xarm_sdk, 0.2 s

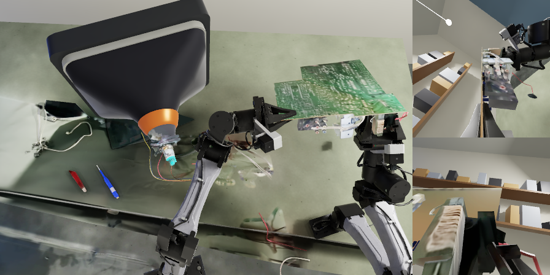R 231 -336 480, 71 -9 70, -31 -93 19, 52. L 291 -115 484, -22 -96 17, -55 -2 -83, 4. Camera 59 178 1156, 33 -10 -94, -29 -96 0
right.set_servo_cartesian([231.1, -335.8, 480.0, 14.8, -43.4, 151.5])
right.set_gripper_position(480)
left.set_servo_cartesian([291.5, -114.6, 483.9, -78.8, -31.9, 161.4])
left.set_gripper_position(34)

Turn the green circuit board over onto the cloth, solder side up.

right.set_servo_cartesian([200.0, -329.5, 500.0, 9.4, -33.6, 155.7])
right.set_gripper_position(106)
left.set_servo_cartesian([260.6, -105.6, 519.3, -77.6, -23.8, 160.8])
left.set_gripper_position(0)
